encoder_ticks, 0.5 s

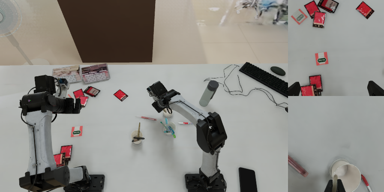R joints 33 110 89 -45 14 -10, 407 -98 117, 45 1 -89, 57 -77 29, 8. L joints 12 77 98 -84 7 11, 276 347 307, 46 -2 -89, -2 -100 1, 95. Camera -128 7 976, 57 -1 -82, -1 -100 0
2419,3303,3060,1532,2207,1929,8,2184,2927,3166,1088,2126,2172,95

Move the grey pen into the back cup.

2413,3291,2999,1602,2209,1919,2,2184,2927,3166,1088,2126,2172,95
